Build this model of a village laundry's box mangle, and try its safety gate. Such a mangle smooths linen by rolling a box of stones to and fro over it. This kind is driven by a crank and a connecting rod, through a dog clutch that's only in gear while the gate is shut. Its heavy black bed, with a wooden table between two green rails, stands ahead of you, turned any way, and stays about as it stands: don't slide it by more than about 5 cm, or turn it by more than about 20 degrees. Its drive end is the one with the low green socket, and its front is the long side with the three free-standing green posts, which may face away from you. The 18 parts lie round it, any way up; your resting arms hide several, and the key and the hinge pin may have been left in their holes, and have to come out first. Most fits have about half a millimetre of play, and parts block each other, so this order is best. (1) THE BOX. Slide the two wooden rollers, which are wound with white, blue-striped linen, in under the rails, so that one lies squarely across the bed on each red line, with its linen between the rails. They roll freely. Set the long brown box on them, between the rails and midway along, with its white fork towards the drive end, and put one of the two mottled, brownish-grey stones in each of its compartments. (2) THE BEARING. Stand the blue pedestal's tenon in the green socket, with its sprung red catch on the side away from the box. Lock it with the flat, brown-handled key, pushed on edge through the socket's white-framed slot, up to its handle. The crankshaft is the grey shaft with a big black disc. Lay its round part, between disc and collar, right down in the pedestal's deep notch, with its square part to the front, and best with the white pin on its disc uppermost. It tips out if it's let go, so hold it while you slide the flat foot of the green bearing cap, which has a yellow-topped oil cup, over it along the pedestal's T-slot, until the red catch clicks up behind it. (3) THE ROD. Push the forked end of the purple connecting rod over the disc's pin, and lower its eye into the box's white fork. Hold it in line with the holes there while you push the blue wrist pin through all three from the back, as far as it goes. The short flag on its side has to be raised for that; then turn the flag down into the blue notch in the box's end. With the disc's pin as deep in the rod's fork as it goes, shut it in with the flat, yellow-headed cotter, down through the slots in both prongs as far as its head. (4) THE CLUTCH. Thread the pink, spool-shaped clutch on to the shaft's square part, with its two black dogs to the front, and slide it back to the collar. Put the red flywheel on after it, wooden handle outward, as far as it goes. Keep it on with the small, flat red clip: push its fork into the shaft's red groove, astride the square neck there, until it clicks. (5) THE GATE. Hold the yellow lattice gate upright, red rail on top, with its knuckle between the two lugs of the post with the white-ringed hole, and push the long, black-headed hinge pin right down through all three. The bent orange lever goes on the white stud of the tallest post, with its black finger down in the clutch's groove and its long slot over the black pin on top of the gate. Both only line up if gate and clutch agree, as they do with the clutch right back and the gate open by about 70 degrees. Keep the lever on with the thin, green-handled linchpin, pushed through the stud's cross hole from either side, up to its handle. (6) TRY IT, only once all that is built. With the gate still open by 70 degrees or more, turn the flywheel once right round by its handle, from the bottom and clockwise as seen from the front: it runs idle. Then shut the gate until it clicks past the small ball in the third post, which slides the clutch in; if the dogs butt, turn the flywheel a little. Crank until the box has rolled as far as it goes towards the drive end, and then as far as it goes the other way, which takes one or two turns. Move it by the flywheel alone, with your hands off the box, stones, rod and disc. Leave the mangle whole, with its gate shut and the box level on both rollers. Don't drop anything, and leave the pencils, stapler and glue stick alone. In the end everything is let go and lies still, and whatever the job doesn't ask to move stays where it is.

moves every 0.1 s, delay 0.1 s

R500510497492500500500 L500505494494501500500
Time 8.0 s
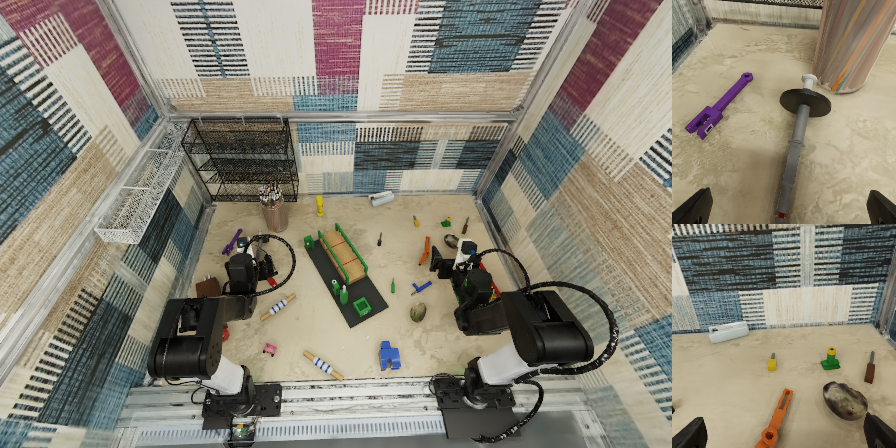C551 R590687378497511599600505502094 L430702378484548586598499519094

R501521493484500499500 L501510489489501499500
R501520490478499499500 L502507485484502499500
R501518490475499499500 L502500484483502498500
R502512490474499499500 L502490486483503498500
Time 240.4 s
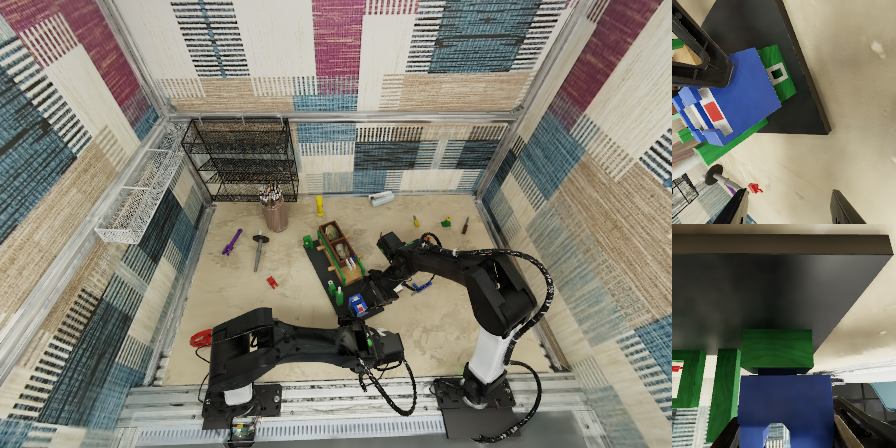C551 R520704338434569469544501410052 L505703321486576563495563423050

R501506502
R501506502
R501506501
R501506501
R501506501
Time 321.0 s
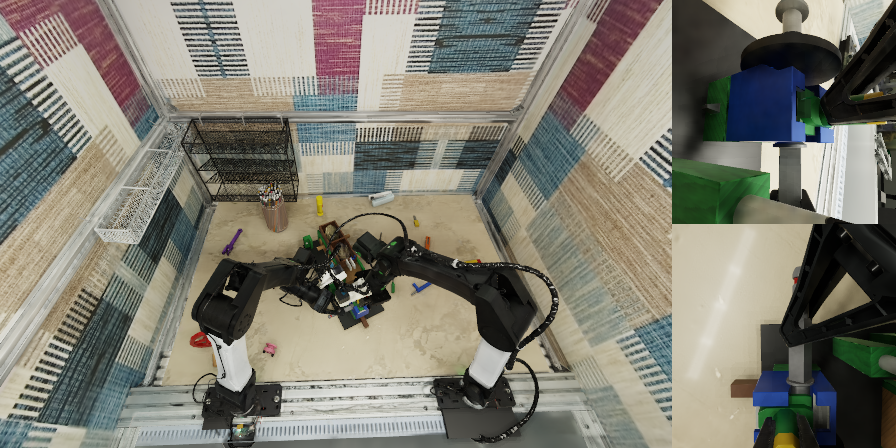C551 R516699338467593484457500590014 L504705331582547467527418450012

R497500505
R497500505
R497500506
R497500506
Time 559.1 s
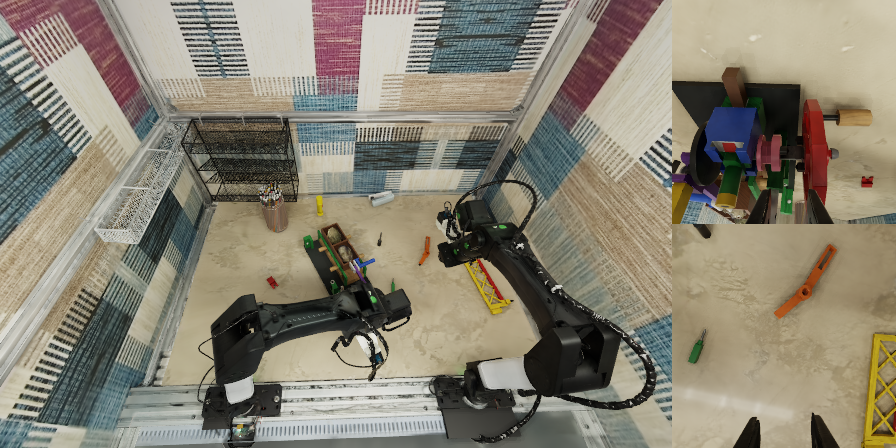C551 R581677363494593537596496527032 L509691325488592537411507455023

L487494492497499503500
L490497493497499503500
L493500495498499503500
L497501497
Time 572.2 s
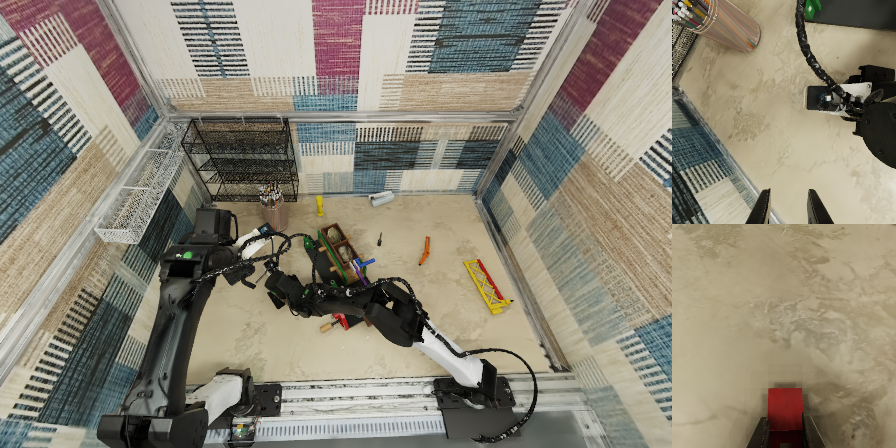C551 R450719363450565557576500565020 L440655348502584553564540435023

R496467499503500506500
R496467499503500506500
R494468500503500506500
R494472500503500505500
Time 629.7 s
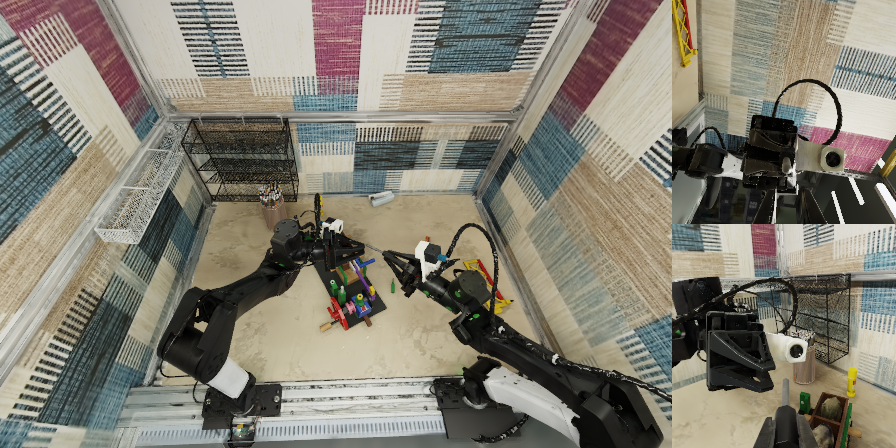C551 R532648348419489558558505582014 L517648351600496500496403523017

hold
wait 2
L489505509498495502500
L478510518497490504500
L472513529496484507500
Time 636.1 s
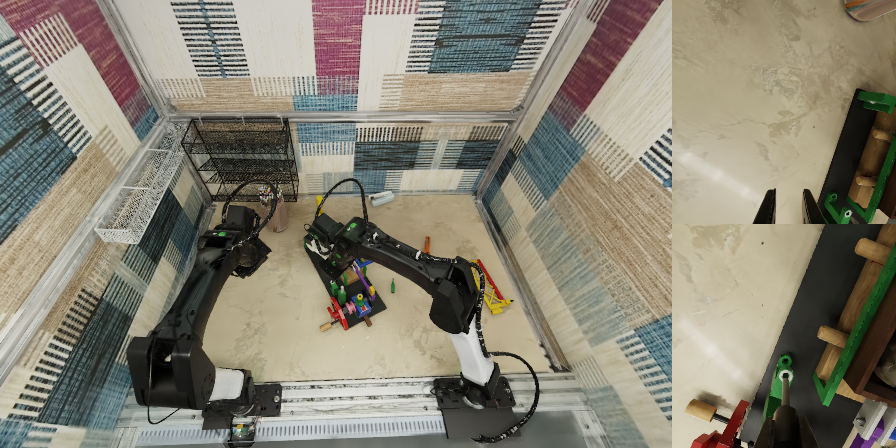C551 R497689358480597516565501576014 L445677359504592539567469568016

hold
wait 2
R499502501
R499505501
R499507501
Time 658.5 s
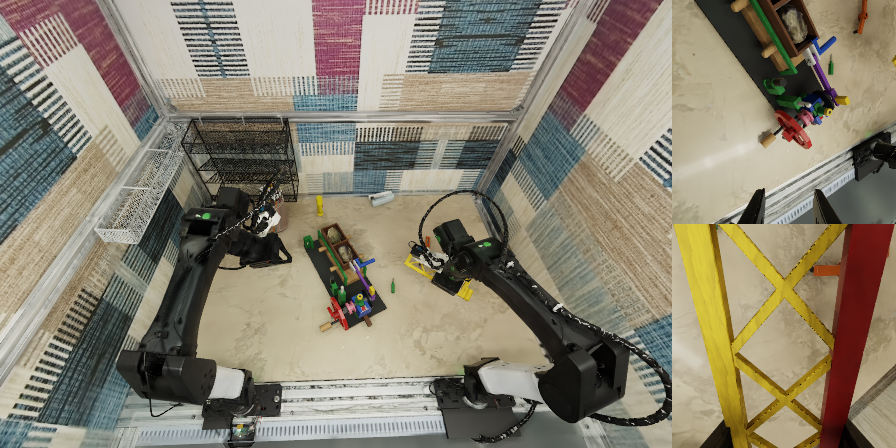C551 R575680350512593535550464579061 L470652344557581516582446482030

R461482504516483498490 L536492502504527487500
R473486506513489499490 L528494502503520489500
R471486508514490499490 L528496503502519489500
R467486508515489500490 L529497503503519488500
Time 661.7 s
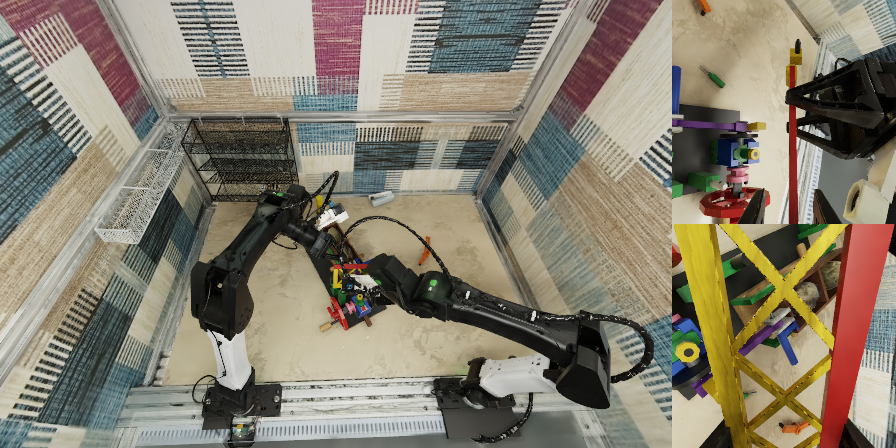C551 R526672347476572565504434575061 L504660351581552474526427436030

L500497499
L499498499
L499498500
hold
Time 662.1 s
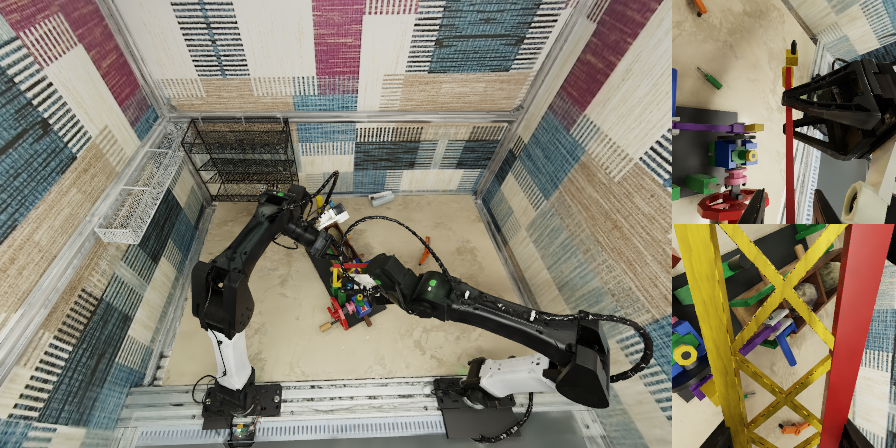C551 R526672348476572565505434575061 L504660351581552473525427436030

hold
hold
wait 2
L506504501500498501500
L512507502501498500500
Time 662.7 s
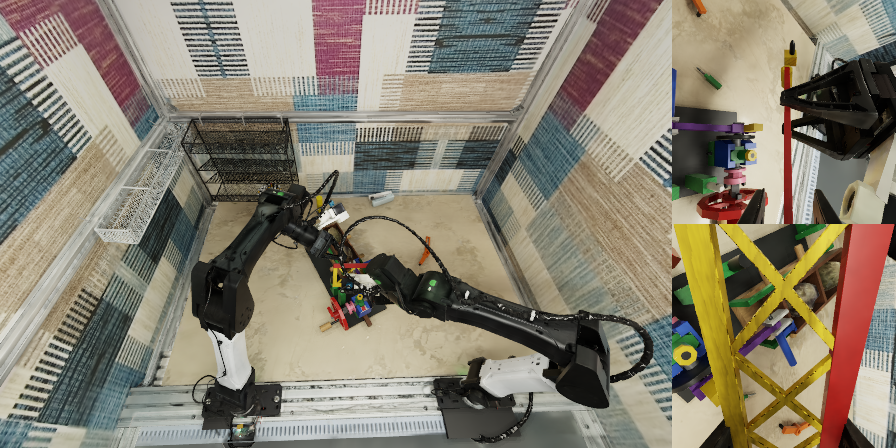C551 R526672348476572565505434575061 L504659351581552473525427436030

L516510500
L516511497
L511506499
L508502499502497500500
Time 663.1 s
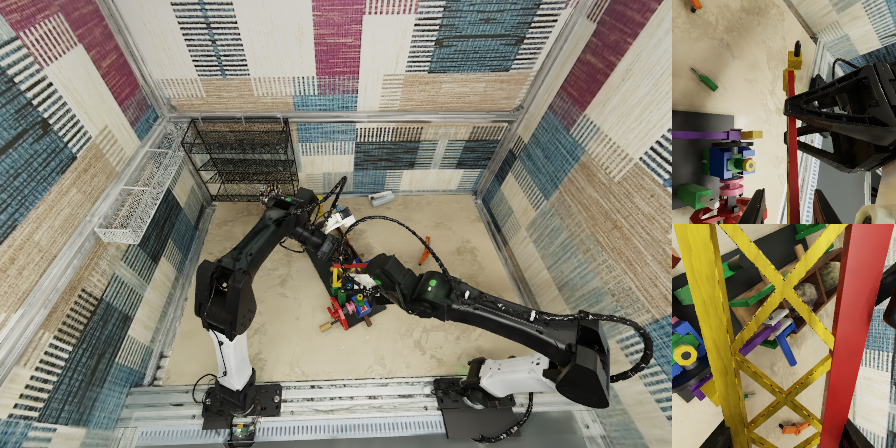C551 R526672348476572565505434575061 L509664350581551472526426438030

L507499499503497500500
L506500497502498500500
L505500498
L504501498
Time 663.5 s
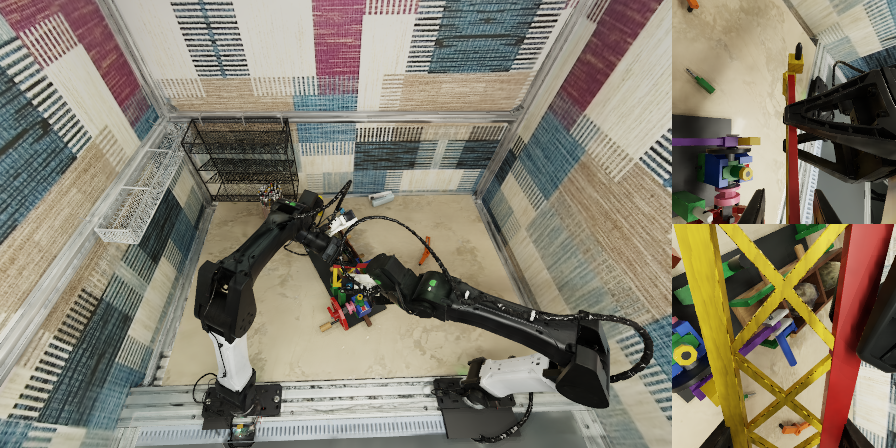C551 R526672348476572565505434575061 L512665349581551472526426438030

L503502496
L504503494501500501500
L502500495
L501498498
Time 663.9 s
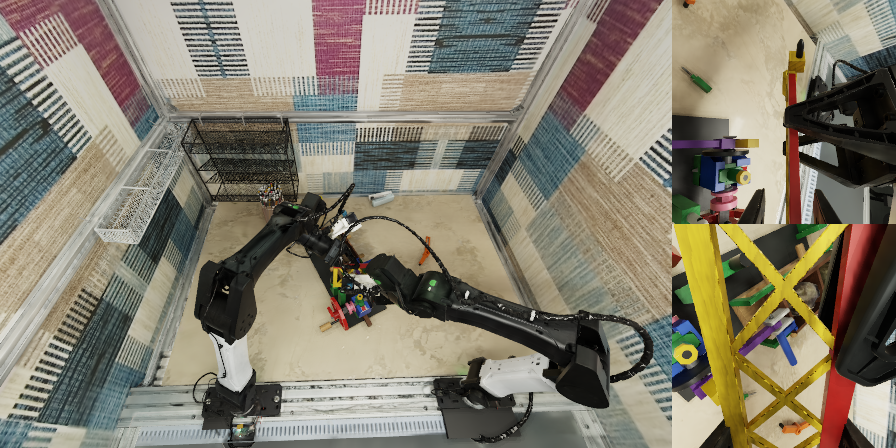C551 R526672347477572565505434575061 L513666348581551471525425439030

L499498499503499501500
L499498499503499501500
L499498499503499501500
L499498500503499501500
hold
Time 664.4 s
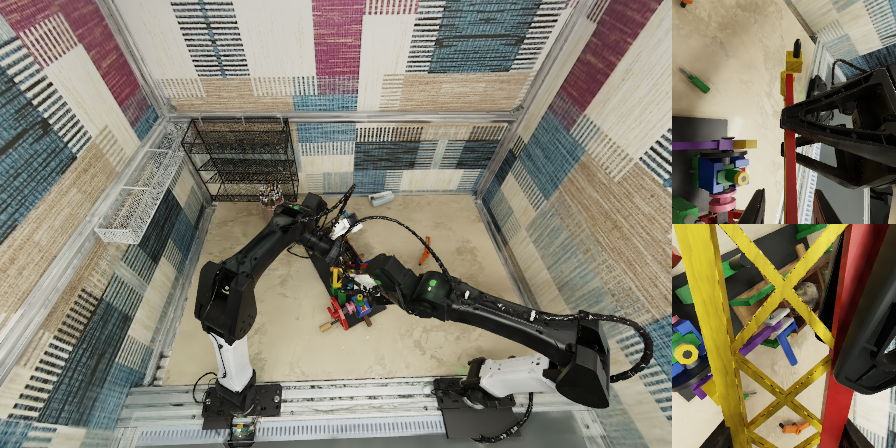C551 R526672347476572565505434575061 L513666348581551472525426438030

hold
hold
hold
hold
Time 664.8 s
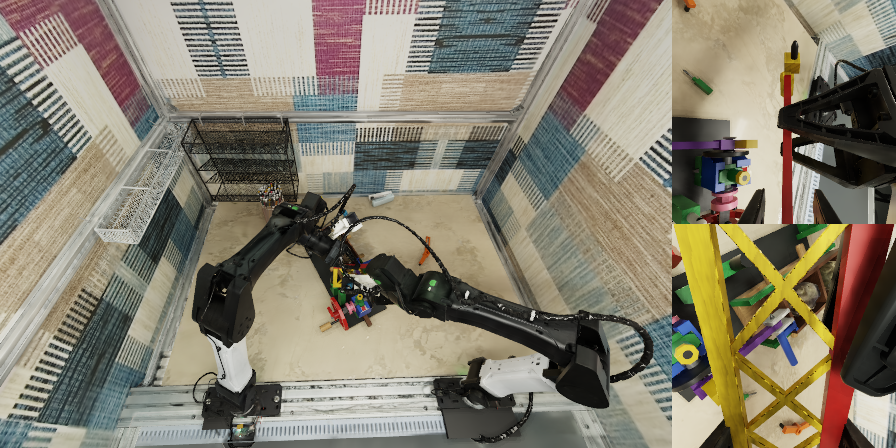C551 R526672347476572565505434575061 L513665348581552473526427437030

hold
hold
L500500499499500500470
L500500499499500500470
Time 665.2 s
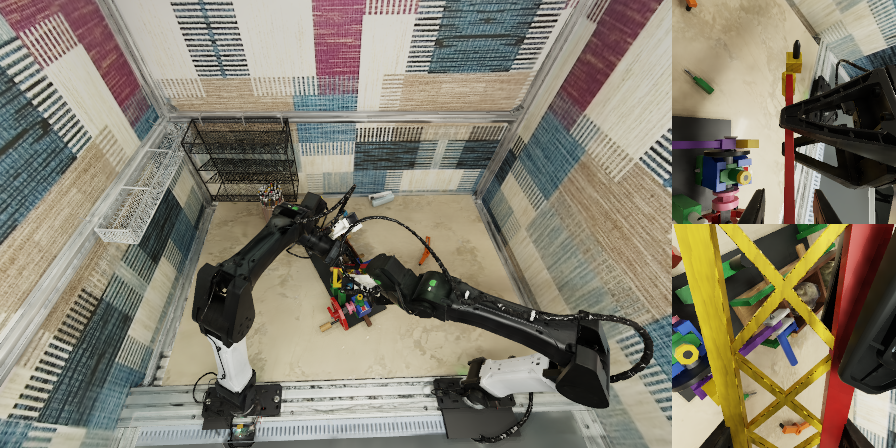C551 R526672347476572565505434575061 L513665348581553473527427437012

L500501499499500500489
hold
hold
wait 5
R500500501501500500514
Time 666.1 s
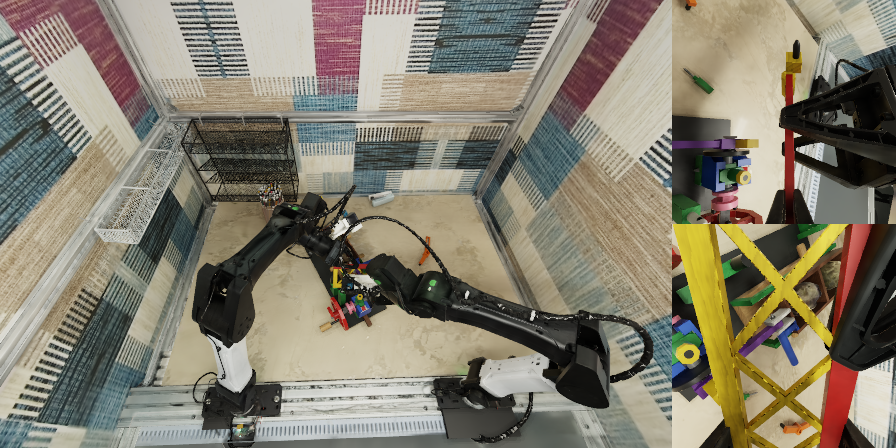C551 R526672347476573565505434575061 L513666348581552473527427437006

R500500501501500500512
R500500501501500500511
hold
hold
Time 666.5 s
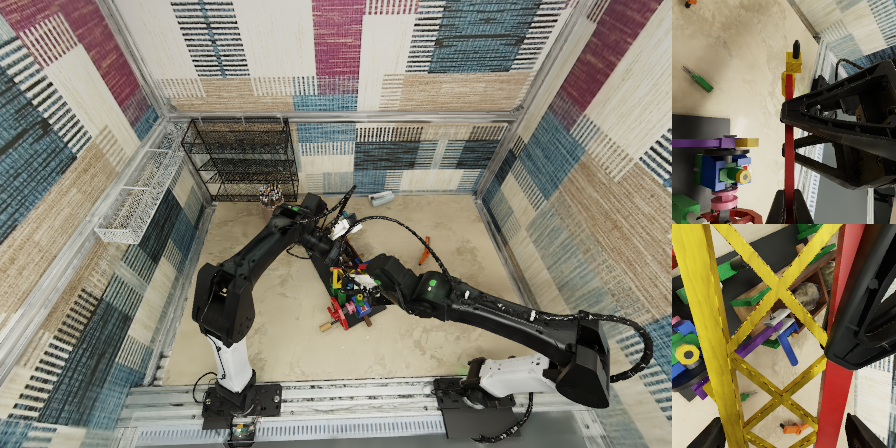C551 R526672347476572565505434575072 L513666347581552473527427438006

hold
R506497493499501498500
R510494487498502497500
R513492484497502497500
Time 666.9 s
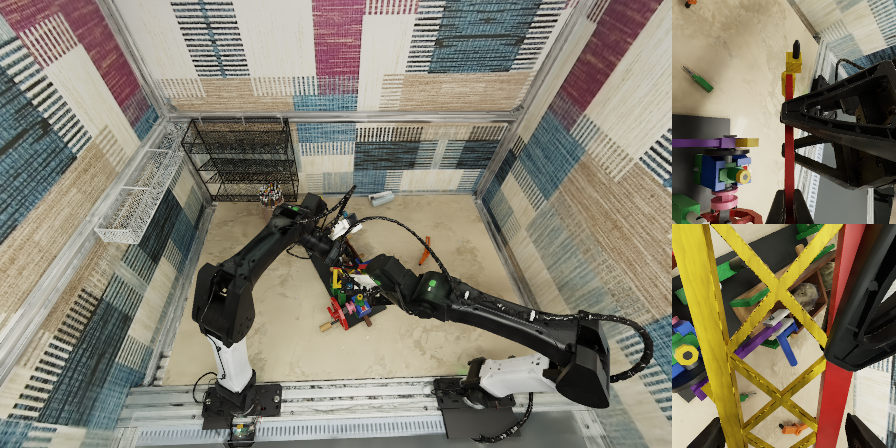C551 R526672346477573565503434575072 L513666347581552473527427438006

R512491487498502498500
R508482488499502501500 L500498501
R503474486500501503500 L500498501
R501476489501501503500 L500498501
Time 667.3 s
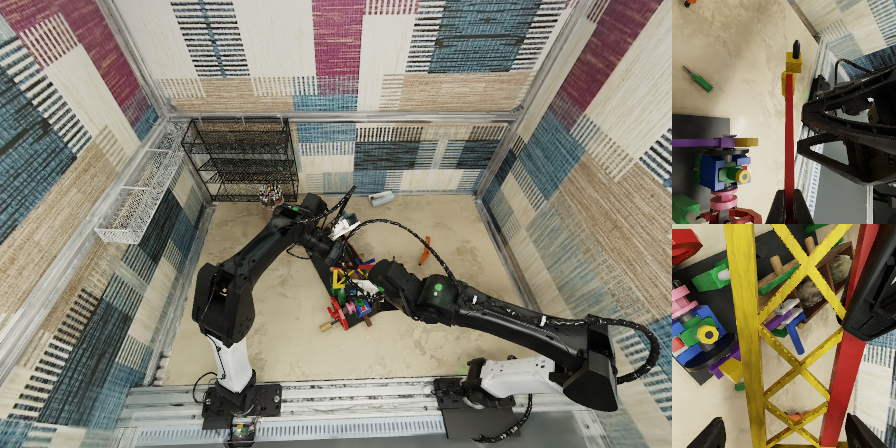C551 R528670343478574564502435576072 L513666347581552473527426438006

R502482493 L501498501
R505492498 L501498502
R505496499 L501498502
R503495499
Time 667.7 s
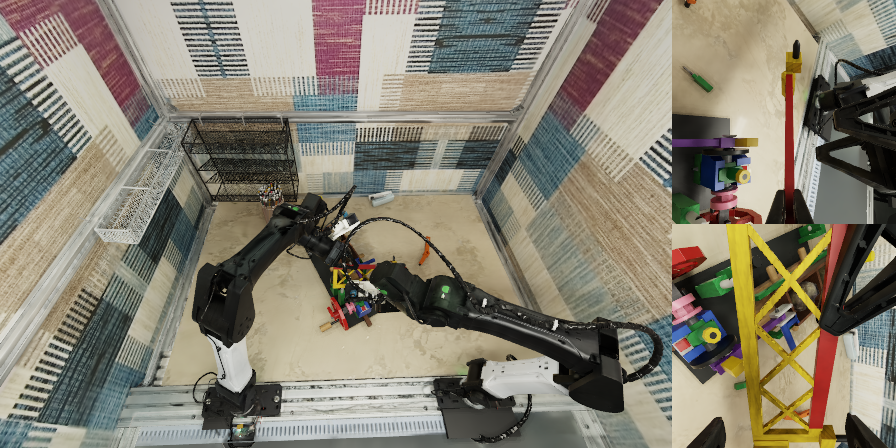C551 R528666340476572565503434575072 L513666347581552473527427437006

R503495499
R502495500
R501496500
R500498500
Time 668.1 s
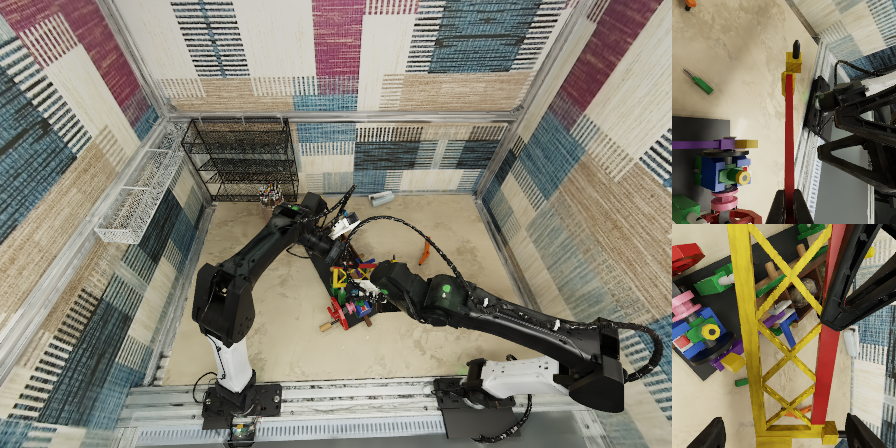C551 R528665340477573565504434575072 L513665348581552473526427437006

hold
hold
hold
R493497498493496500460 L490504506507502498495
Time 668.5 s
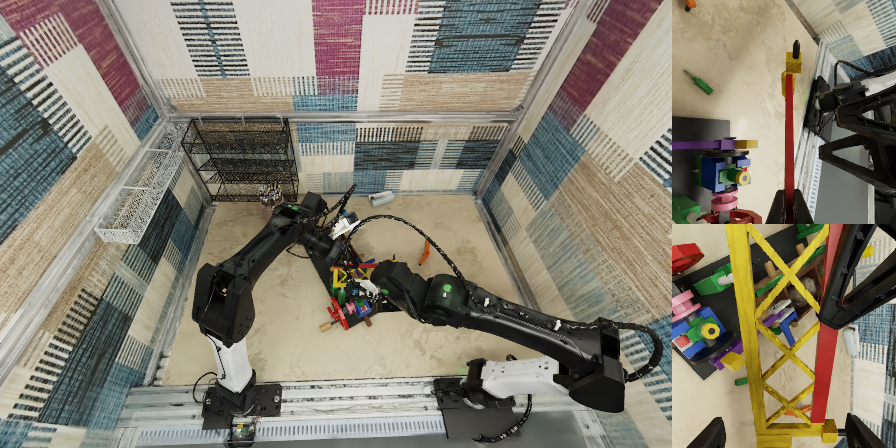C551 R528665340477573565505434575072 L513665348581552473526427437006

R486494497485493500460 L480507512513504496495
R478492498480490501471 L469511517519506495495
R475498499477488501492 L461514520521507495495
R483508495481489499500 L471513512516506497495
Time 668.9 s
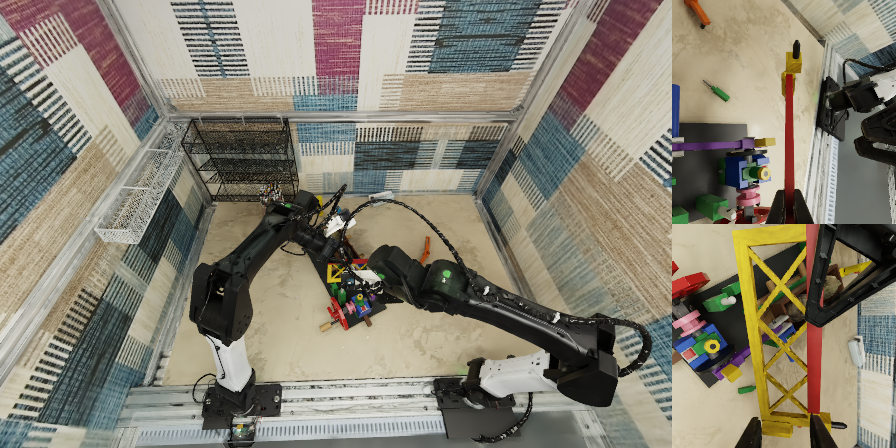C551 R522658342471578555504444582026 L505666354582553480522437425006

R482510495481489500500 L471515508515507497495
R479509497481489502500 L469517508515507497495
R479506501483490503500 L471517506513506498495
R477510503483490505500 L465517508514504497495
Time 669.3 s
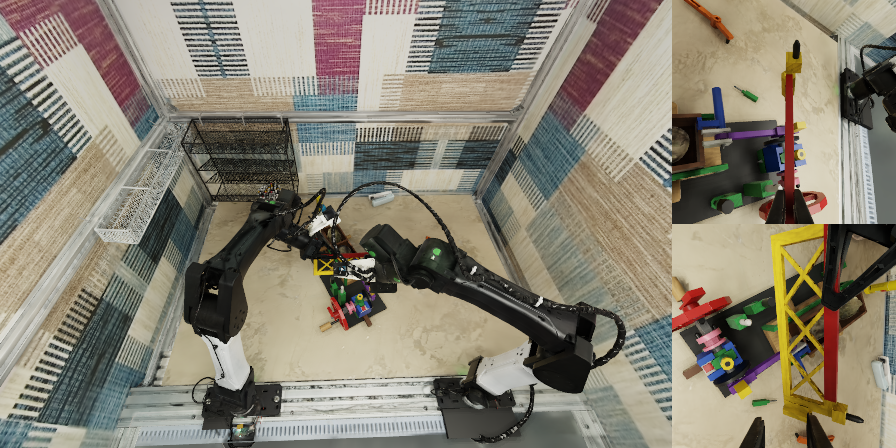C551 R516658345465584541500456590026 L496668358583554486518451415006

R476514503482490506500 L464517506515505497495
R479514502484491505500 L470515503512505497495
R478517505484490507500 L467513503515505497495
R477519506483490509500 L466514501516506497495
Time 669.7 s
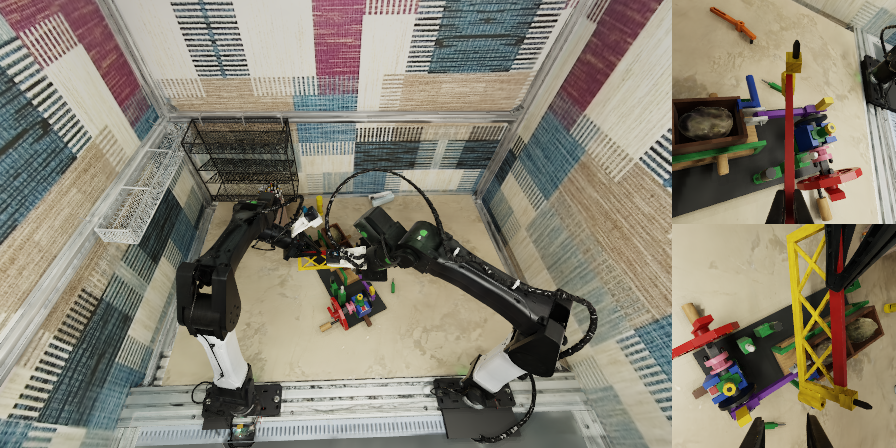C551 R511660348459587528498468595026 L485671362584554493515465408006

R480517505485491508500 L471513498513505498495
R479520509486491510500 L468514499514505498495
R476522511486490512500 L468516499516505498495
R478518511488491512500 L473515497513504498495
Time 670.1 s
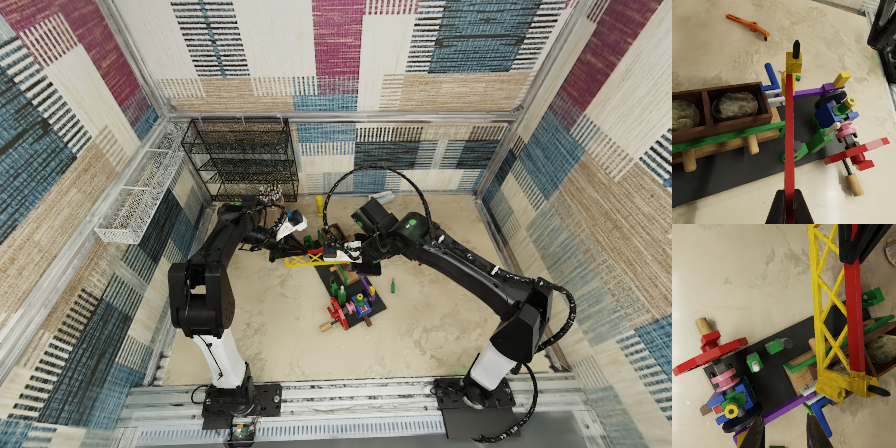C551 R507666351452587514495482598026 L475674364584554499512481403006

R479524515489492512500 L471522498513503498495
R480528515490493512500 L473526500515503498495
R481526514492493512500 L476526500514503498495
R486536513492494509500 L479532501512502499495
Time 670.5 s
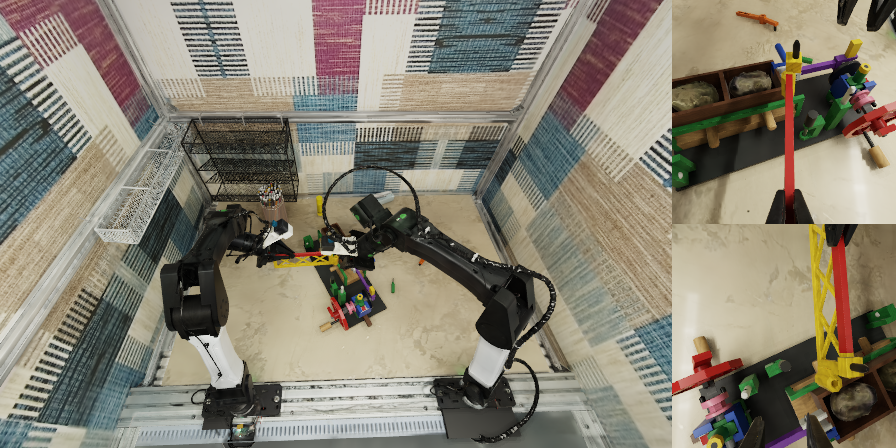C551 R502672357444583506495489599026 L465681365584554506511494401006

R490544509492495507500 L484539501510501499495
R493545506493495506500 L487541500507501498495
R496541503494496505500 L491540497504500498495
R497533501495496504500 L495533496502500498495
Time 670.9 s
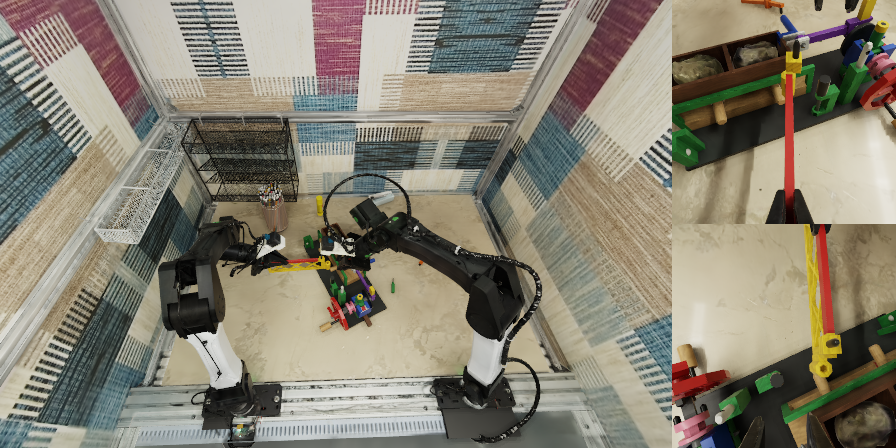C551 R502683360441581501494495600026 L460691365584554510511501401006

R497527499496496504500 L498528493
R498525498496496503500 L499524493
R499523496495497502500 L499518494
R501522495495497501500 L500515492498499497495
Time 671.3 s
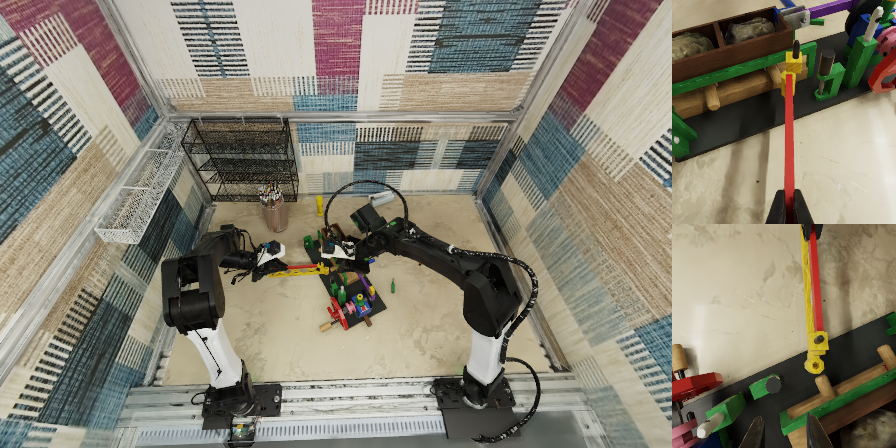C551 R501687361440580500494495600026 L460698364584554510510503401006

R501521495495497501500 L501513491497499497495
R502522494494497501500 L501513488495499497495
R503523494494497500500 L501512488495499497495
R504524493494497500500 L501512487494499497495
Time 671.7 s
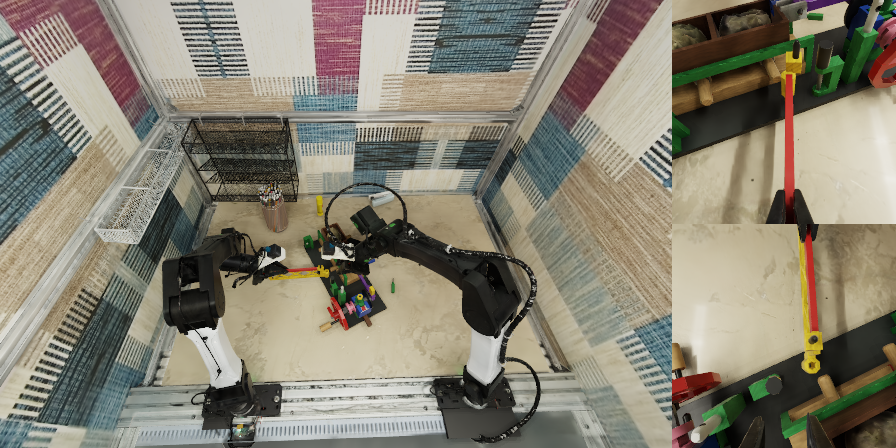C551 R501689361440580500494496600026 L460700363584554510510503401006

R504524493494497500500 L502513487494498497495
R503522493494497500500 L501512488495498497495
R502518494495497501500 L501509490495499497495
R501516494495497501500 L500506493496499497495
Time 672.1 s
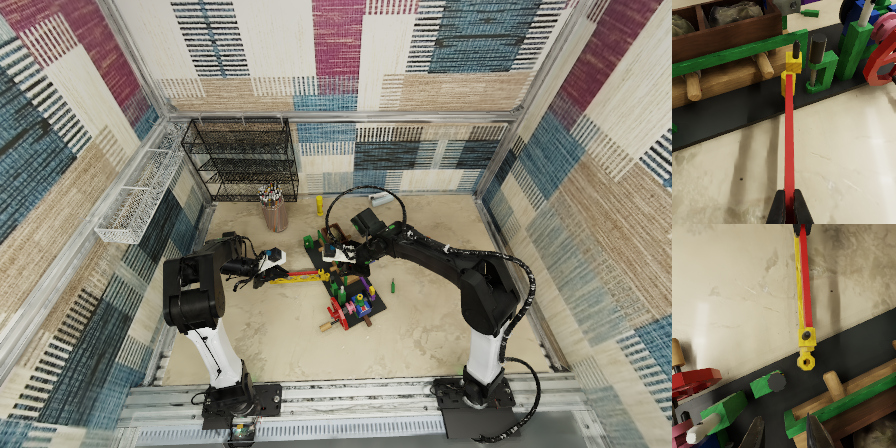C551 R502691361441581499494497600026 L460702361584554509510501401006

R501515494495497501500 L500505494496499497495
R501515494495497501500 L500504494496499497495
R501515494495497501500 L501504494496499497495
R502513495496498501500 L501504494497499497495
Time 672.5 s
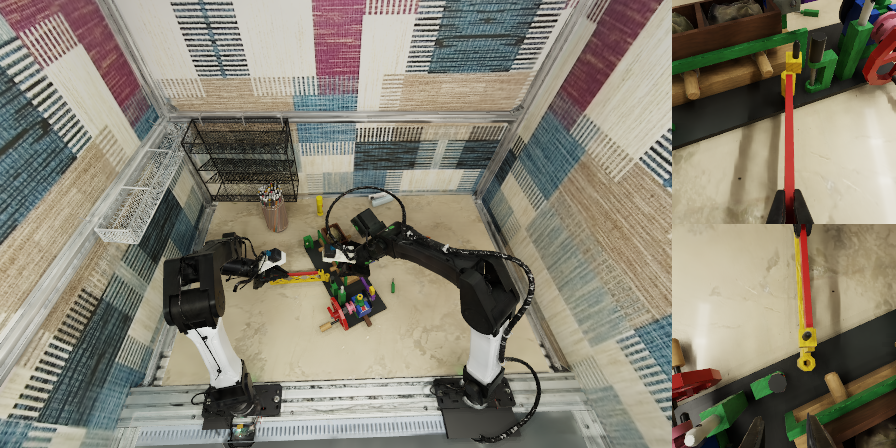C551 R502693360441580497493499600026 L460702361584553509511500401006

R501508496497498500500 L501503494497499498495
R499502498 L501502496
R499499499
R499498500
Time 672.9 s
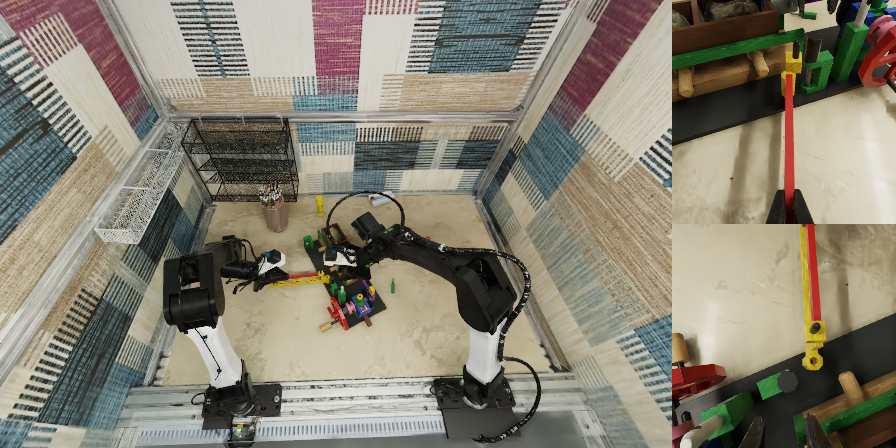C551 R503696359441580493491502600026 L460703359585552509512498401006

R499498500
R500498501
R500498501
R500498501
R500498501
R500498501
hold
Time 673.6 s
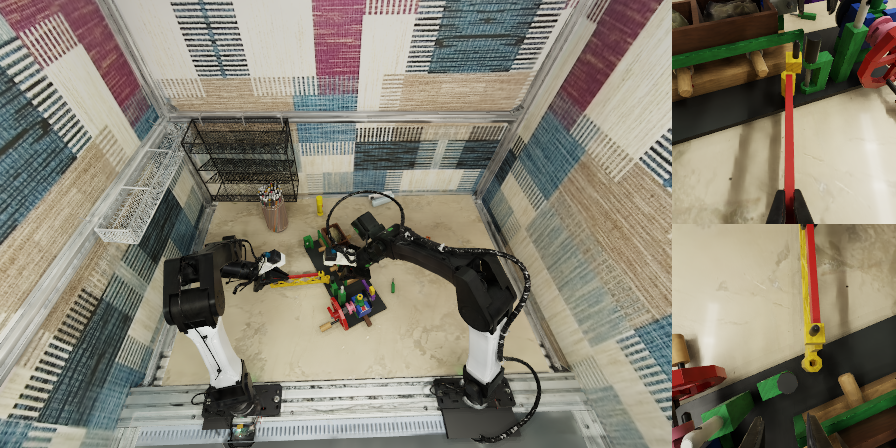C551 R502695359440580494491501600026 L460703359585552509512498401006

hold
hold
hold
hold
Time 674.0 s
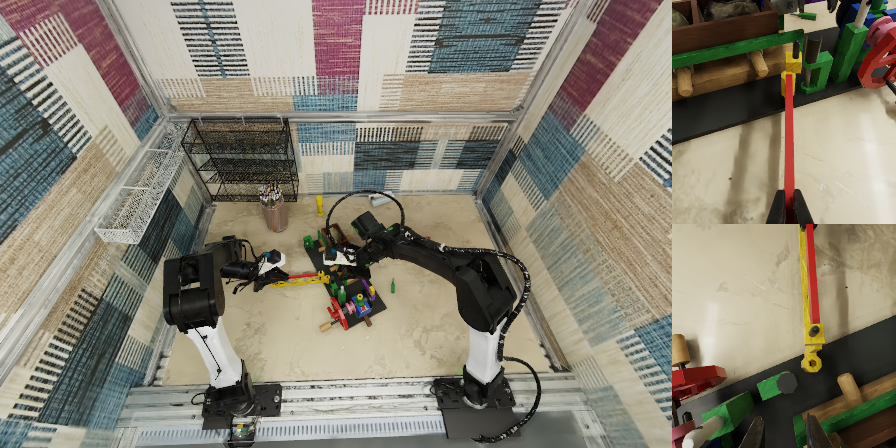C551 R502695359440580493491501600026 L460703359585552509512497401006

hold
R495504500501500501500
R490508501
R490508501
R490511501
R489511499
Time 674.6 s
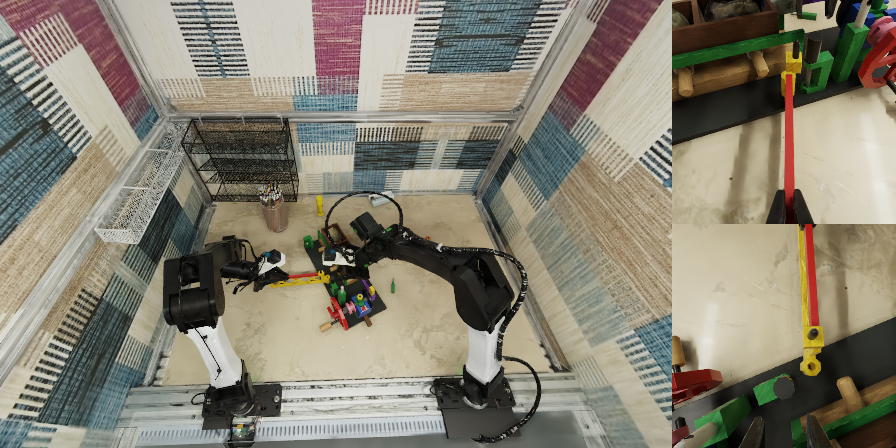C551 R501697359440580493490501600026 L460703359585552509512498401006

R491509500
R492510500
R493511500
R494512499
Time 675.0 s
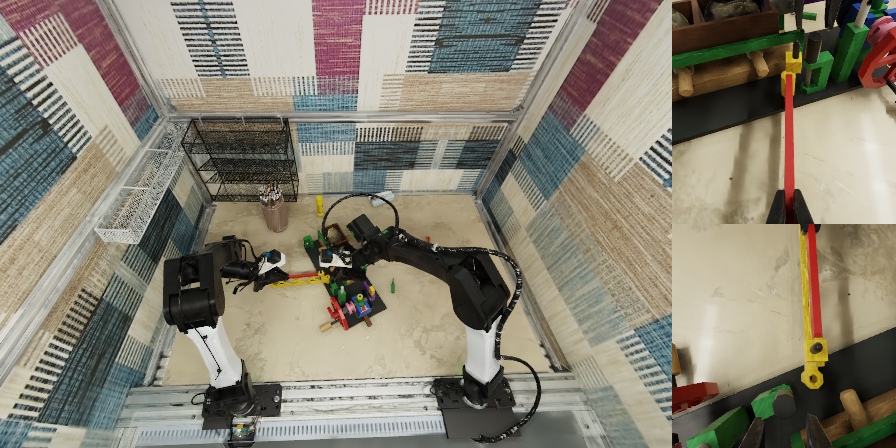C551 R499698359439579494490500600026 L460703359585552509512498401006

R494513498
R495514496499501499500
R497513496
R499512497
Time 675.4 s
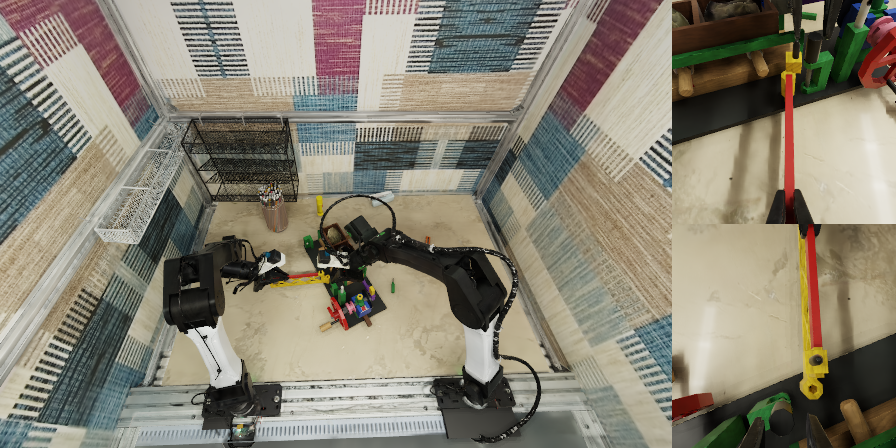C551 R497700359439579494490500599026 L460703359585552509512498401006

R500510497
R500509497
R500509497
R500509497
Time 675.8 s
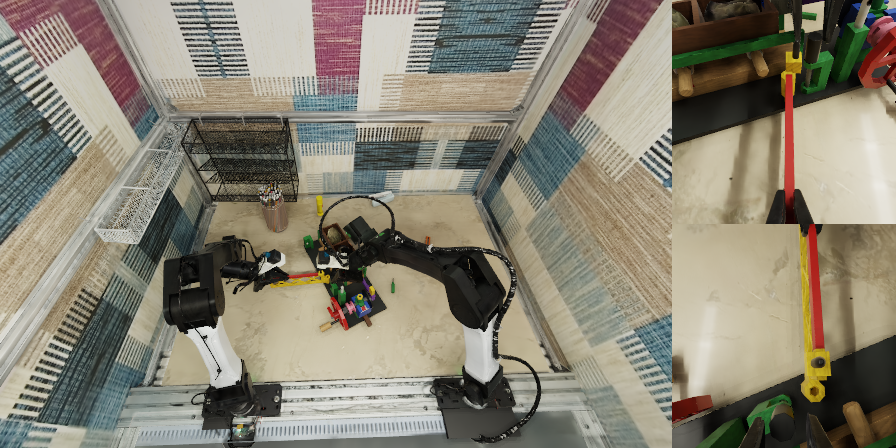C551 R497700359439579494490500600026 L460703359585552509512498401006

R500507498
R500504499
hold
hold
